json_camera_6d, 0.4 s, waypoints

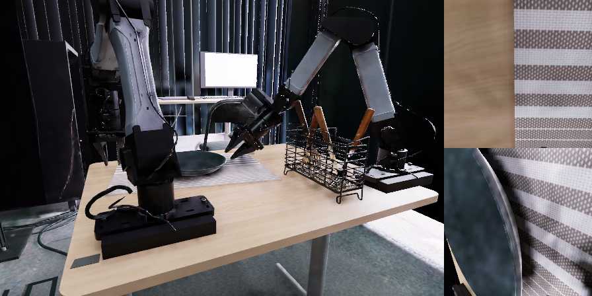R 29 16 798, -74 67 -9, 61 72 34, 28. L -309 36 712, 0 98 22, 97 -5 24, 31. Camera 249, 0 -97 -24
{"right": {"position": [0.029, 0.016, 0.798], "rotation": [-0.292, -0.196, 0.936, 0.606, 0.719, 0.340], "gripper": 0.028}, "left": {"position": [-0.309, 0.036, 0.712], "rotation": [-0.247, -0.215, 0.945, 0.969, -0.053, 0.241], "gripper": 0.031}}

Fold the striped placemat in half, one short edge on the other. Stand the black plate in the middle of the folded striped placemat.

{"right": {"position": [0.006, 0.031, 0.795], "rotation": [-0.287, -0.201, 0.936, 0.598, 0.726, 0.339], "gripper": 0.028}, "left": {"position": [-0.307, 0.037, 0.714], "rotation": [-0.248, -0.216, 0.944, 0.969, -0.054, 0.242], "gripper": 0.032}}
